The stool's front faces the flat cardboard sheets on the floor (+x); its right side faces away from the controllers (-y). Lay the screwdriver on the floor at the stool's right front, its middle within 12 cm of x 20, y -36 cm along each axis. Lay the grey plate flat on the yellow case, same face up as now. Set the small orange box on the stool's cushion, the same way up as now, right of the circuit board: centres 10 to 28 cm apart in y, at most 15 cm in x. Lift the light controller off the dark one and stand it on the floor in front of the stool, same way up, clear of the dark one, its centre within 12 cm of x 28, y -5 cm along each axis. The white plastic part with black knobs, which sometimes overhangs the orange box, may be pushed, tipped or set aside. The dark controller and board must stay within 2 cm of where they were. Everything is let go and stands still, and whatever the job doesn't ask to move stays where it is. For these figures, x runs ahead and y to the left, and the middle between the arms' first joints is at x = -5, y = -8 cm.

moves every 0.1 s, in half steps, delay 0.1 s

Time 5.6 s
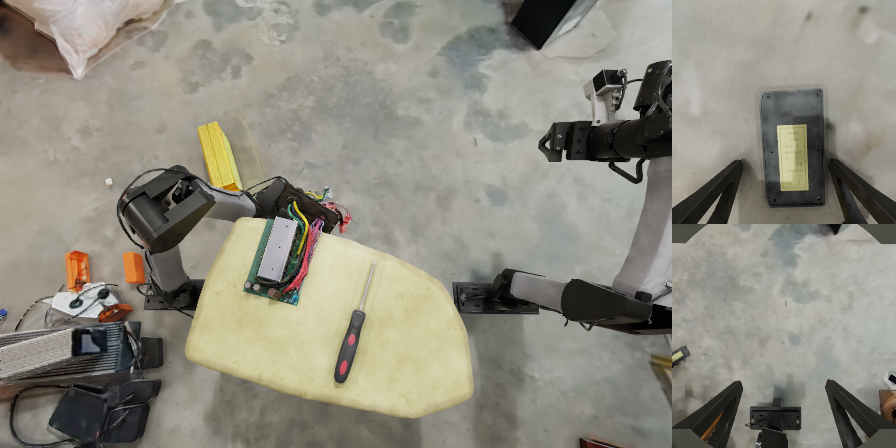C573 R608647335499588547600503497092 L463745327532593518547501412092

L520508506501502488500
L518508505501502490500
L518508505501502490500
L514508505501502492500
L508508503
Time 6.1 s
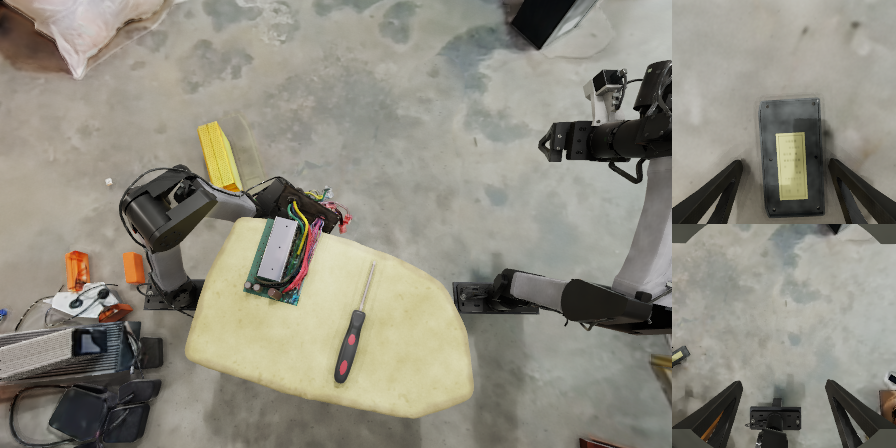C573 R608647335499588547600503497092 L465745328536591518546500411092

L504508502
L502508500
L500508500
L498508498
L496508496
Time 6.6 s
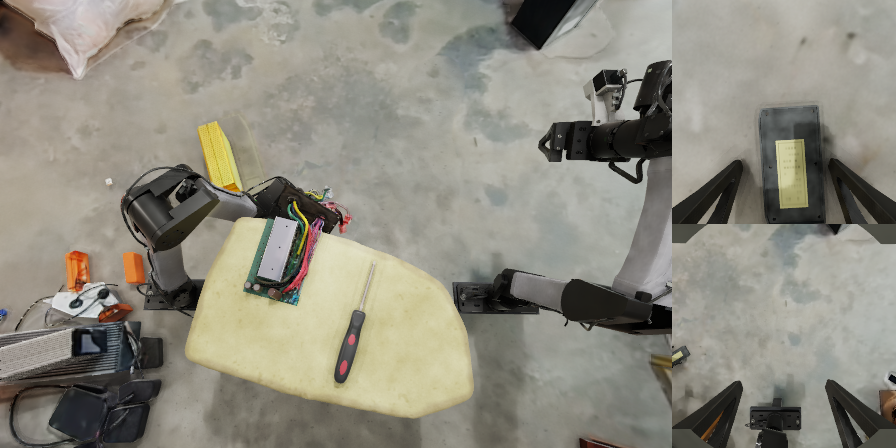C573 R608647335499588547600503497092 L466745329538590519546500411092

L494508496
L494508496
L492508495
L494508496
L494508496498500504460
L494508494498500504460
L491508493496500504460
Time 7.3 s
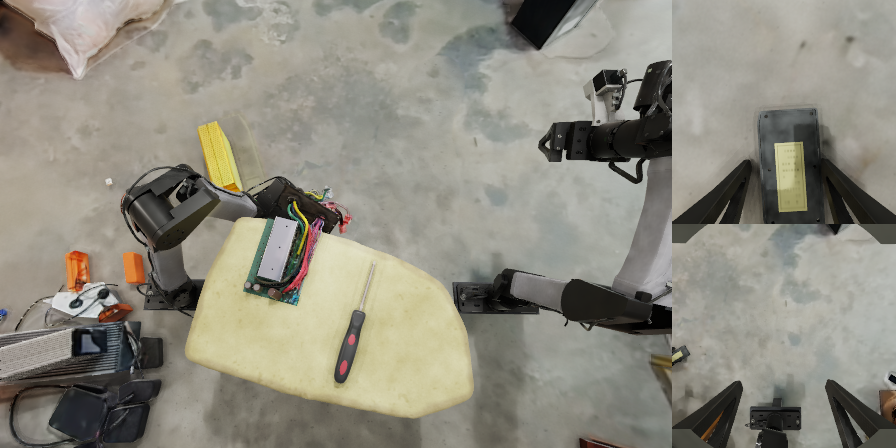C573 R608647335499588547600503497092 L467745329539590520546500411062

L491508493496500506460
L491508493496500506460
L491508491496500504460
L482480499496494504490
L476450504496488504490
L463404513496478504490
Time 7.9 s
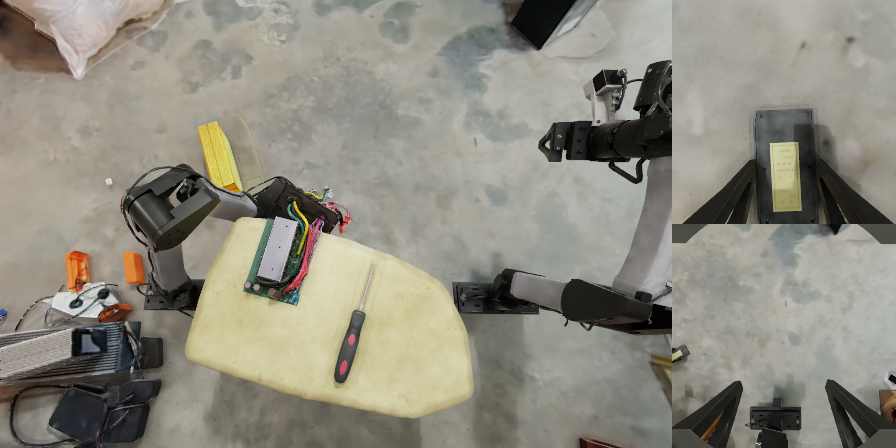C573 R608647335499588547600503497092 L466745329538590519546500411062

L452358526498468502490
L440328551504452498490
L431322567506442498490
L409336579504428500490
L391350584502416502490
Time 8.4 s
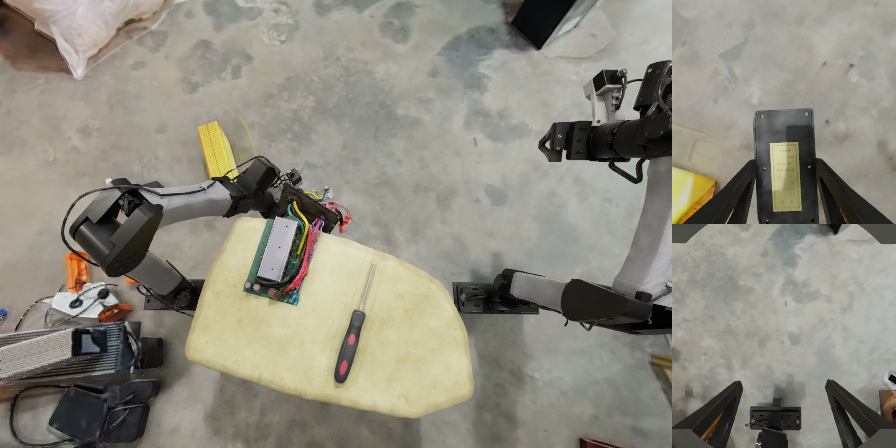C573 R608647335499588547600503497092 L455721336532591526567498426062

L375374584502408502490
L369390584504404502490
L371412582506406502490
L375424582508408501490
L381436585510410501490
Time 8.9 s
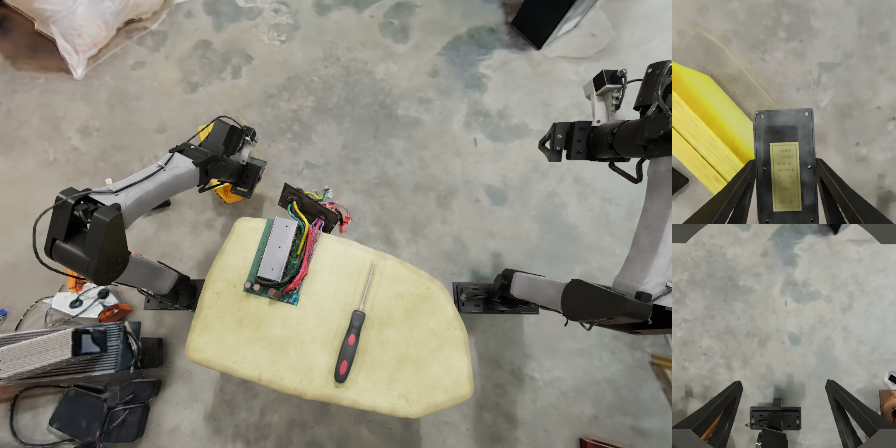C573 R608647335499588547600503497092 L431708352512593535596498473062

L381450585510410503490
L385470581508412503490
L388480577510416505490
L419492558512436505490
L449502542514456505490
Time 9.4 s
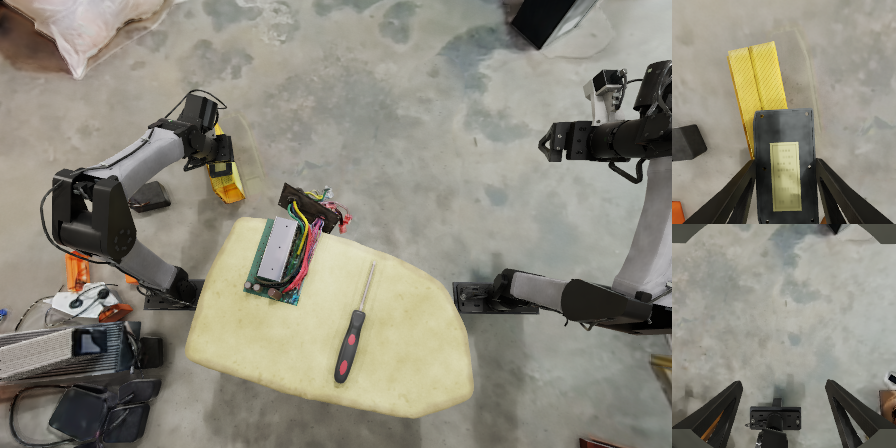C573 R608647335499588547600503497092 L410710365492594534597501523062

L474488528516474503490
L486474529518484503490
L488468525518488503490
L488468523516490503490
L488468521516492503490
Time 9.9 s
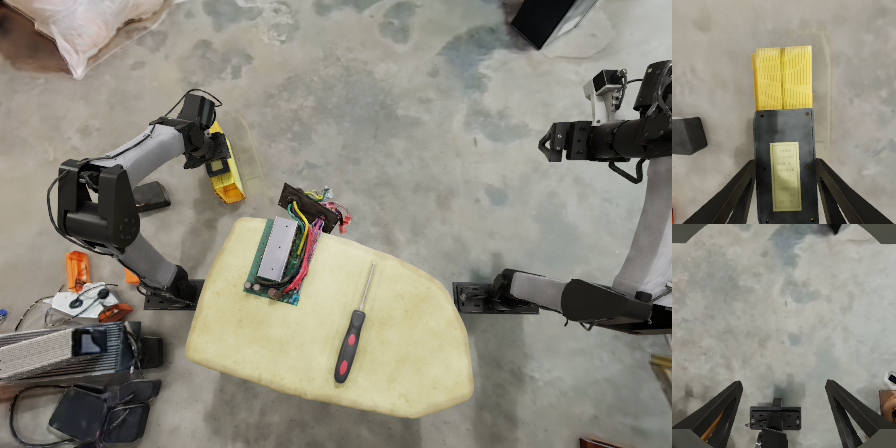C573 R608647335499588547600503497092 L409713366489594533595501530062

L488470521514492503490
L493470517514494503490
L495472514510496503490
L497474512510498501490
L499476510508498501490
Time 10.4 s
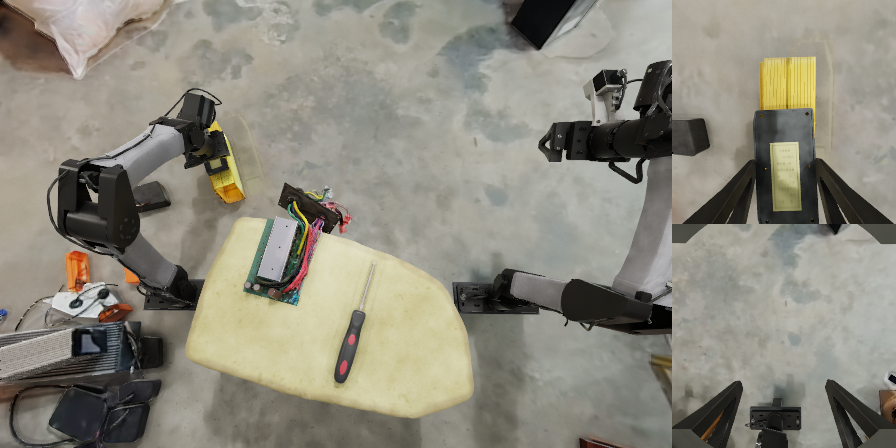C573 R608647335499588547600503497092 L407712367485592536594502533062

L501478510506500498490
L501482508
L502488506
L504490504
L504492504
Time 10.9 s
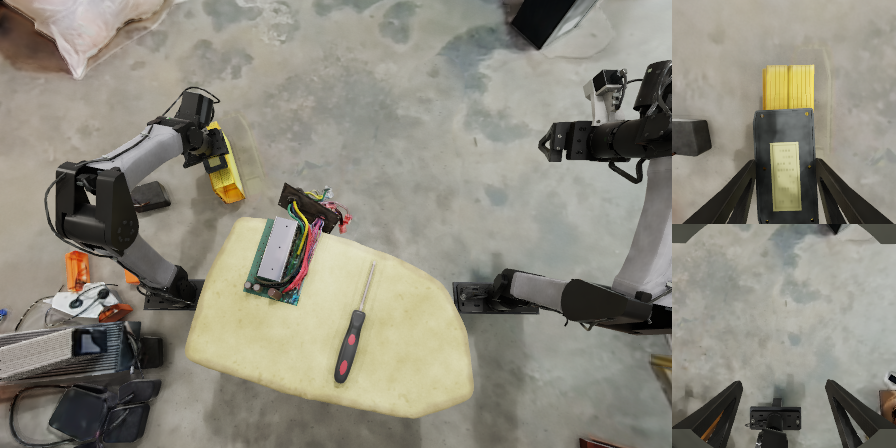C573 R608647335499588547600503497092 L407710368485591538594501533062

L504496502
hold
L502502496
L500504496
L500502496
L502502496
L502504496
L500504496
L500502496
L502502496
L502518496500500500490
L502534498502500500490
L500544498
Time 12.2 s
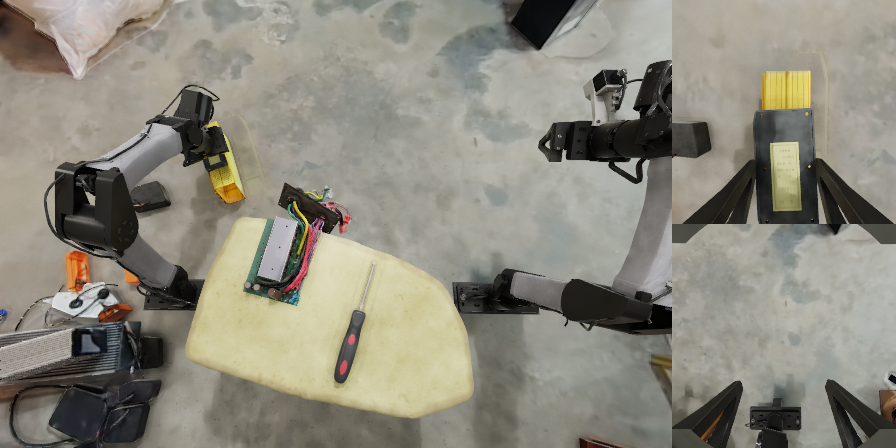C573 R608647335499588547600503497092 L407709369486591539594500533062

L498554496
L498546498
L498538498
L498534498
L498536496
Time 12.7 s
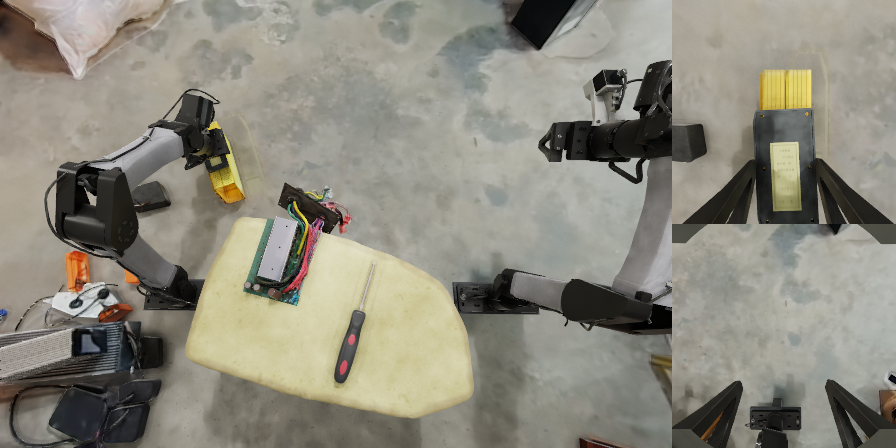C573 R608647335499588547600503497092 L407711369486590542594499533062

L496536494496500502525
L497538492496500502525
L497534492496500502522
L498526494
L498514498
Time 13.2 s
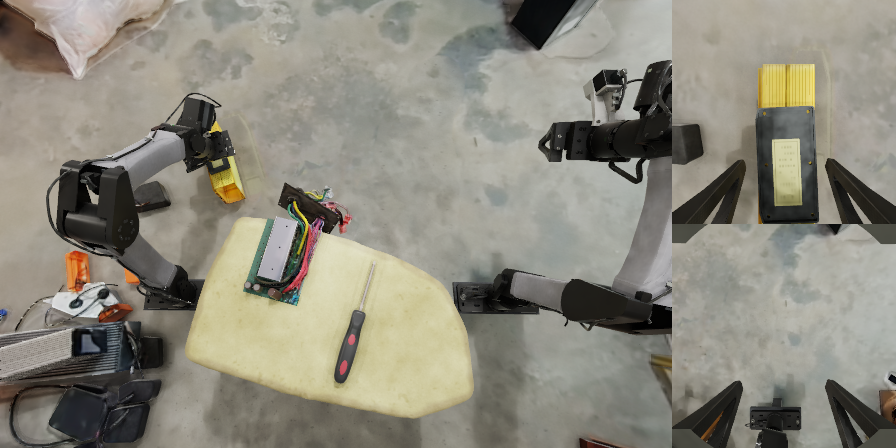C573 R608647335499588547600503497092 L407715368486590540594500533086

L498504500
R482498505498490498500 L500476498486500497500
R465496511498480496500 L500452496471500492500
R436492517496462494500 L494406494447498482505
R418484520499450490500 L485372485428496474505
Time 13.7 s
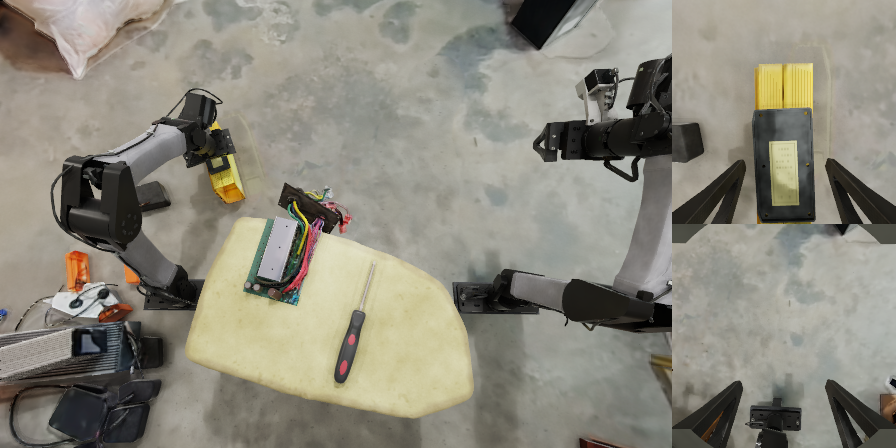C573 R602648337495589546600503506092 L408709373489593535594499534088

R399478514499440486492 L433388457426488474500
R389478505497434484492 L392424421425482478500
R386480493497432482493 L361472383435476483500
R387482487498432480500 L351490386449472486500
R388486473500432480495 L358490390467472487500
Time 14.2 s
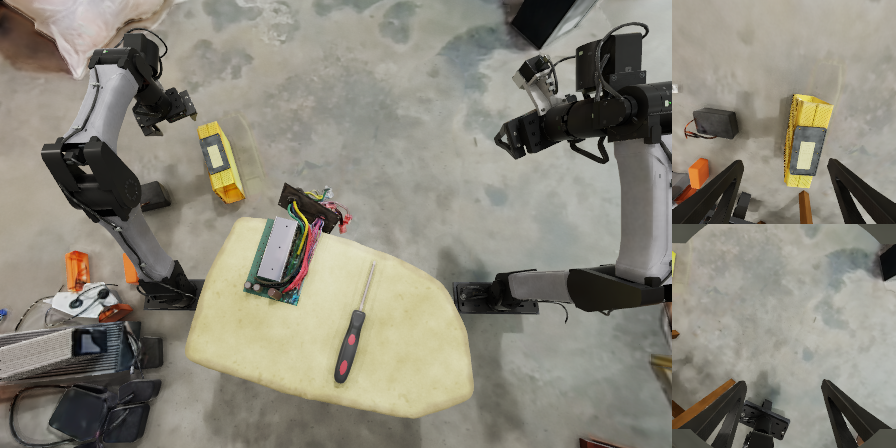C573 R577644340481589542587495549082 L383693373495599509586500551090

R388484467502430480500 L363484405479472488500
R391486457506432480495 L369480405487472489500
R391484453511432483500 L374476400489472489500
R394486443513432485495 L382474388491472489500
R396482440513432485500 L389470379493472489500
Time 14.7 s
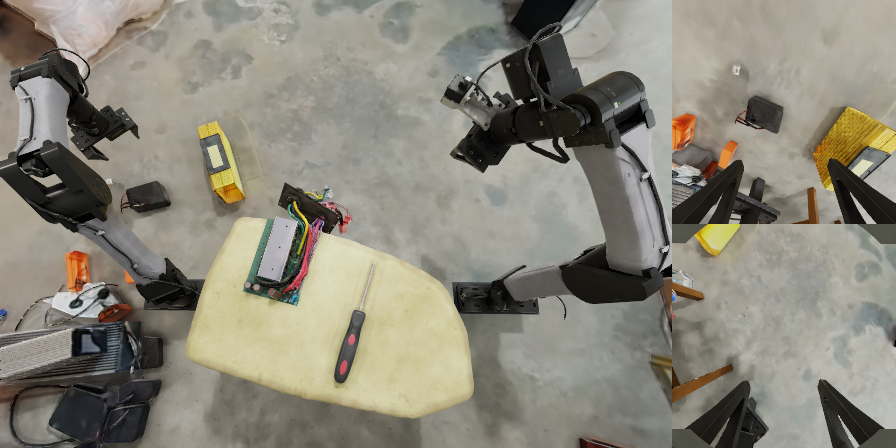C573 R551641332470589535554486583074 L349693358496600502570502571090

R399480434513432485495 L400466370495472490500
R401482430515432485500 L409462362497472492500
R410486419517432487495 L423458355497472492500
R419486413521434492500 L431456352499472492500
R423484408521434494495 L444456345499470492500
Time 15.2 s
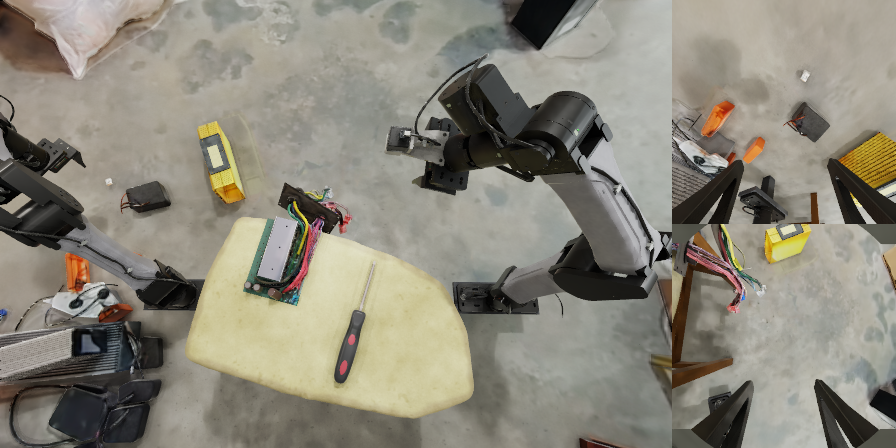C573 R528638315460588526509475596067 L322692333496600500549502587090

R423480406520434496500 L452458340499470492500
R425476404522436500495 L469460335499470490500
R428478400520436500500 L479458334501470492500
R436480395520436500500 L495460333501470490500
R440478391520436502500 L505458332503470492500
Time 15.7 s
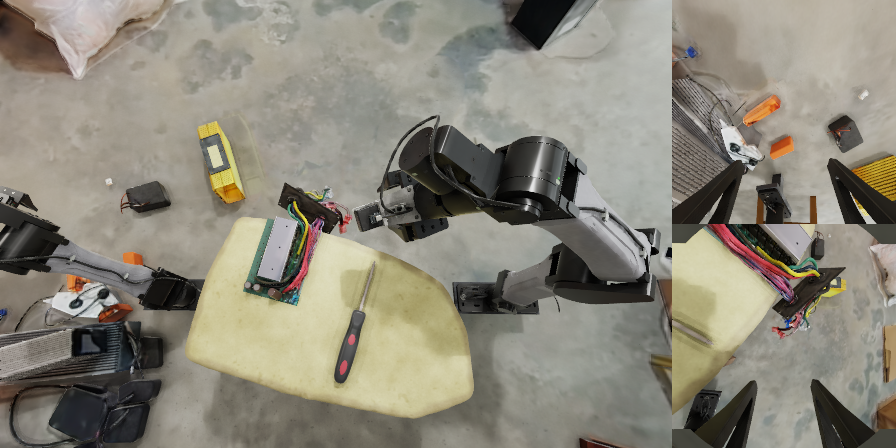C573 R513635292450586515466465587060 L306690300497600498524502597090

R453482384520438502494 L519458335503470492500
R461482383520438504494 L531460336503470492500
R471484379520438506495 L547460341505470492500
R475482380517440507500 L556460344505468492500
R480480378517440509500 L572460349505468492500
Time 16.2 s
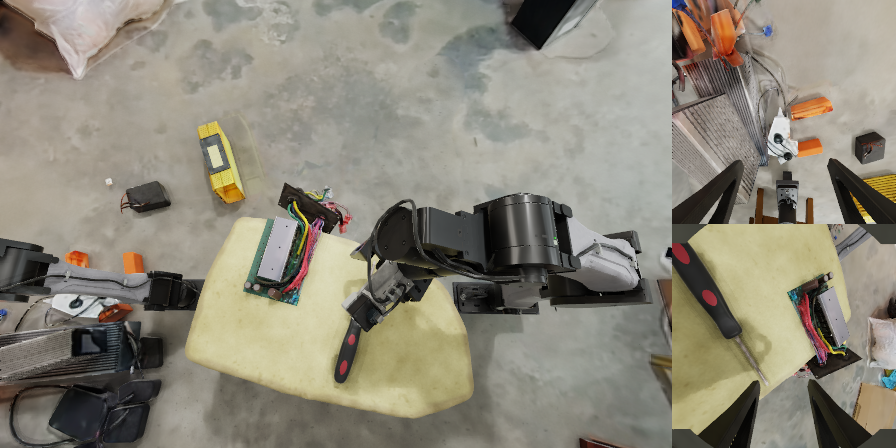C573 R506633265446584500434457561053 L303688263497600497496502600090

R482478378515440513500 L582460356507468492500
R488488395513448507495 L588472377507472492500
R491496409512454505495 L591482395507476492500
R490510443510470499500 L573504446506488494500
R496526470507482492500 L549516484506496496500
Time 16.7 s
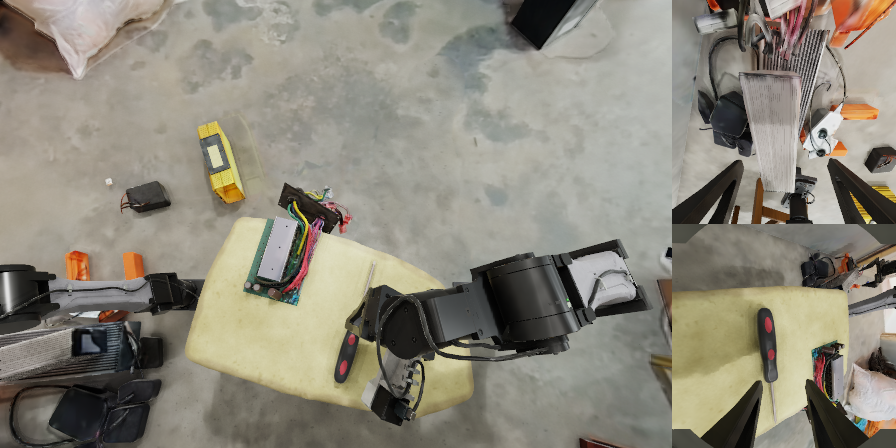C573 R504632244445583487419452533048 L316689232502600498471502596090

R499520488504492494500 L525506508504504502500
R500516494502496496500 L509488515504506506500
R498510494 L503472512501504508500
R498502494 L505468512501504508500
R498496494 L509468515504502506500
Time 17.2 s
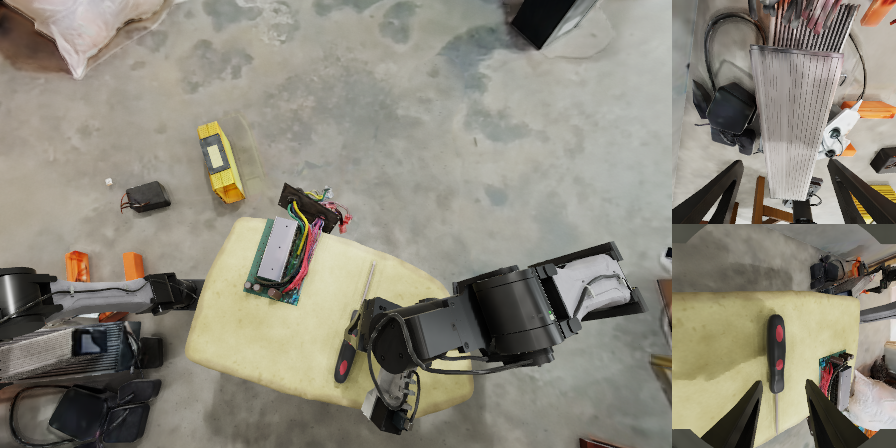C573 R504635243448585488417454531048 L318693231503600499471502596090

R498496494 L511468515504502506500
R498496496 L511474515
L511484513
L511498511504502494500
L511504509505502492500
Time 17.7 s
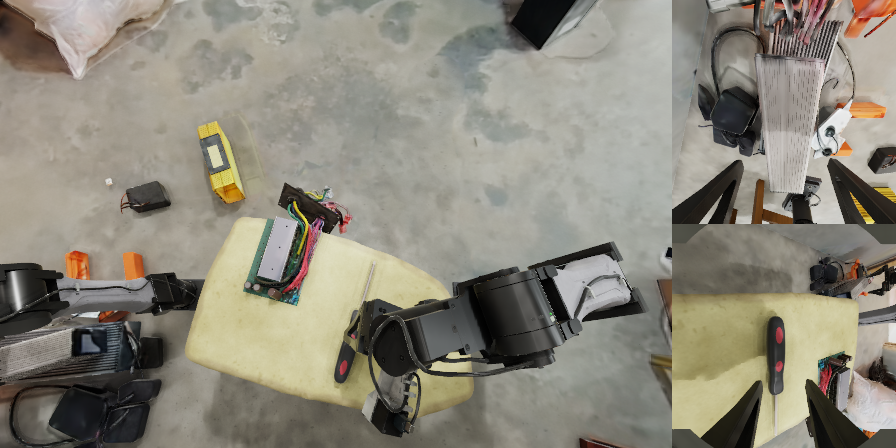C573 R504635243448584487417453529048 L318689233498600499472501596090

L508504505502500494500
L504504502
hold
hold
hold
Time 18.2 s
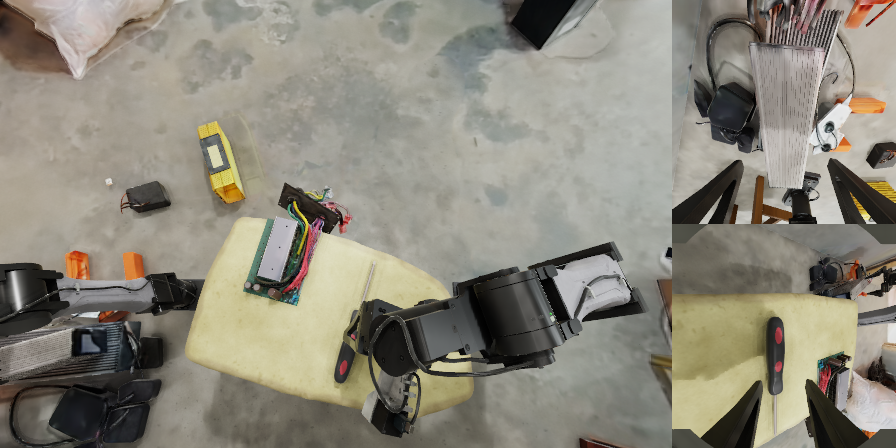C573 R504635243448584487417453529048 L319689233500600500472500596090

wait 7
R494520500501504492500 L498528498
R488542499499508484500 L498552498
R484558497500508478500 L498574498
R480574496500510474500 L492582495
R478578496502510472500 L483574491497502508500
R480570496502508474500 L479568488495502510500
R486548499499508482500 L479544488495500510500
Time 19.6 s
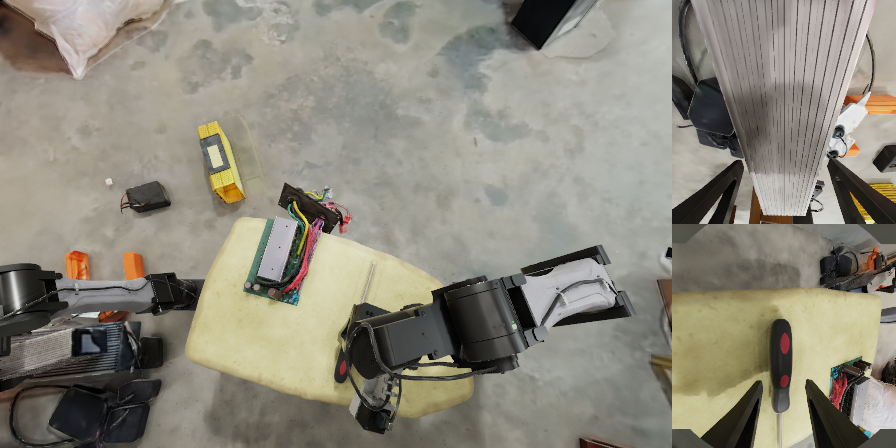C573 R501643242456589489413461531048 L321702234504600502472499596090

R494532500499506488500 L481526490495500510500
R500522502499506490500 L483514491495500508500
R500518502499506492500 L487512493498500506500
R500516502499504492500 L492510495
R500516502499504492500 L492510495
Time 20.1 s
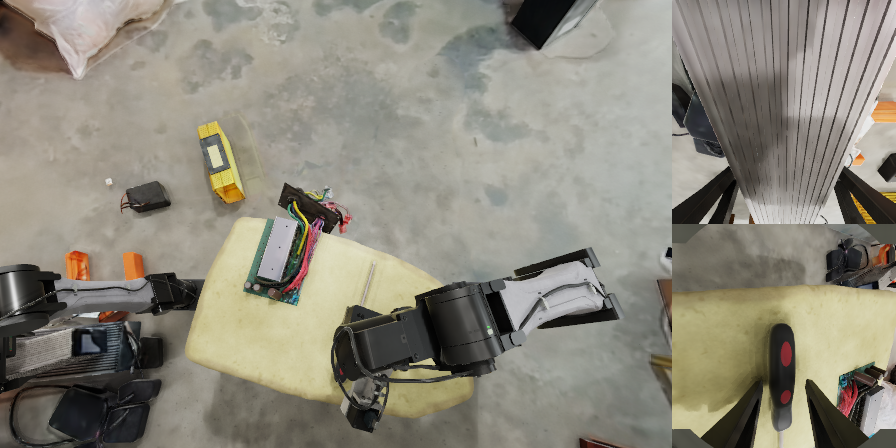C573 R500646242458590490413463532048 L320704234502600501472500596090

R500516502501504492500 L494510498
R500516500500502494500 L498508498
R502512500500502494500 L498504498
R502512500
R502510500
